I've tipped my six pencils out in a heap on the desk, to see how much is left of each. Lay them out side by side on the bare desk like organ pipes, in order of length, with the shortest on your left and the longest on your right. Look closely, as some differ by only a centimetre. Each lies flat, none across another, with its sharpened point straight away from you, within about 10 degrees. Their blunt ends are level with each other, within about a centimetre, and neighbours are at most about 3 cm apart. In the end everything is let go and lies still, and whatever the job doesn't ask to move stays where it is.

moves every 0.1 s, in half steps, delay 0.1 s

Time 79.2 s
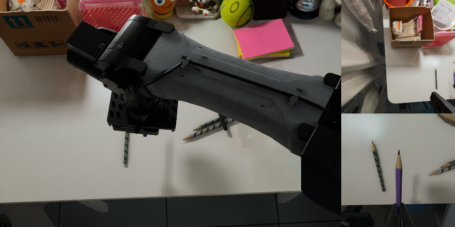C569 R477659302492599494599508490006 L411602323503588547600499496094

R436526478506498494500
R438536476506498494500
R446542477505498492500
R453544483505498492500
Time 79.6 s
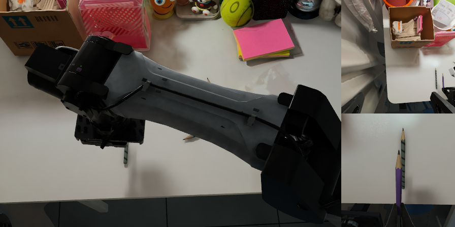C569 R463662298490599497599510494006 L411602323503588547600499496094

R467550486506498494500
R481550491506498494500
R488546495506498494500
R486548499506498494500
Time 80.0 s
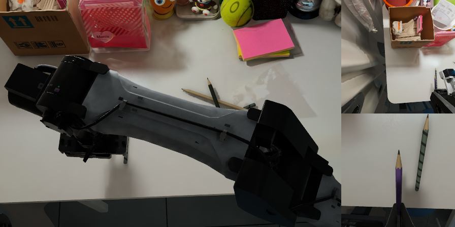C569 R459666296491600498600509496006 L411602323503588547600499496094

R490550499506498496500
R492544500506500498500
R496538502
R496530502
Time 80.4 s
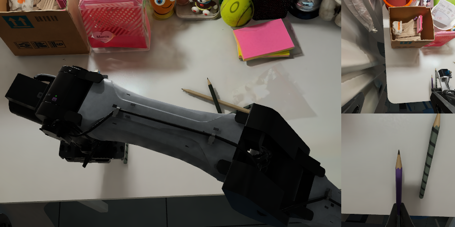C569 R458671295493600498600507496006 L411602323503588547600499496094

R496528502
R498530502
R500528500
R500522500
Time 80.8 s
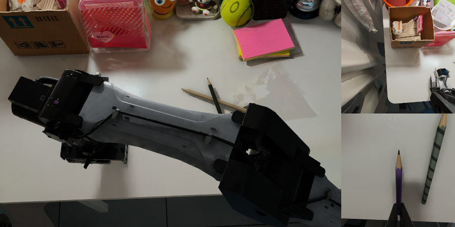C569 R458673295492600498600508496006 L411602323503588547600499496094

R500518502
R502518500
R502516500
R504516500
